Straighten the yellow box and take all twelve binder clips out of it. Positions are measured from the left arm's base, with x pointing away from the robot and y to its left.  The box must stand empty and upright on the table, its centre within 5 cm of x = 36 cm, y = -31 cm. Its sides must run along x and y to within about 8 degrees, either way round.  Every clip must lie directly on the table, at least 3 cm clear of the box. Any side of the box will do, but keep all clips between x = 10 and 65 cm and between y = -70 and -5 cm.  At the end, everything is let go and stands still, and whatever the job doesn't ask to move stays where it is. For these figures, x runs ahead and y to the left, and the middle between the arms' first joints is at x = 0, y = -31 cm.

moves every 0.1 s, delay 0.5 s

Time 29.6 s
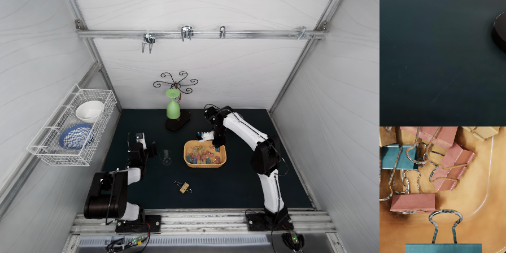C550 R538691371504600500505500600016 L437697382494542590599493510088

R495562475503515494490
R495559495504511499490
R494551506505508501490
R493540508504505502490
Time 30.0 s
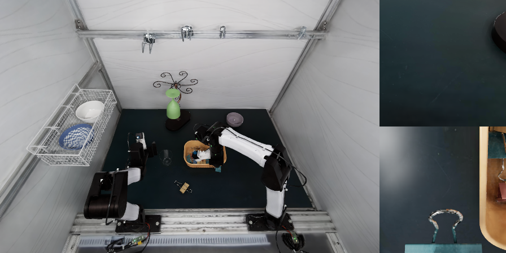C550 R535691341517598493515504599016 L437697382494542590599493510088

R496534507503504501490
R499526505501503499519
R501519503501502498519
R501516502500502498516
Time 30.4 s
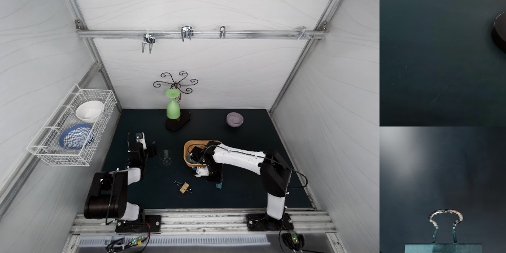C550 R536706329524597491525503597016 L437697382494542590599493510088

R503515501499502497500
R504514501499502497500
R503513501499502497500
R503513501499502497500
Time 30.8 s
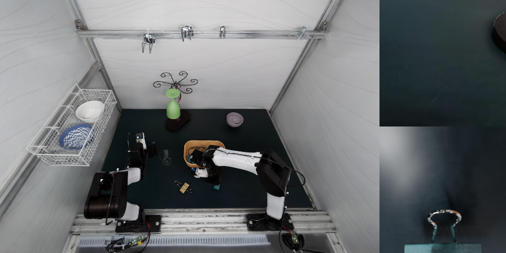C550 R534712330521598493527501596025 L437697382494542590599493510088

R503512500499501497500
R503508500
R502504501
hold
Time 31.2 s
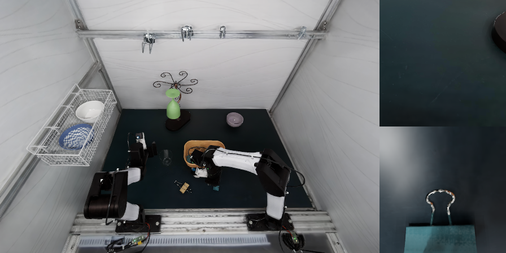C550 R534712330520598494527500596033 L437697382494542590599493510088

hold
hold
hold
hold
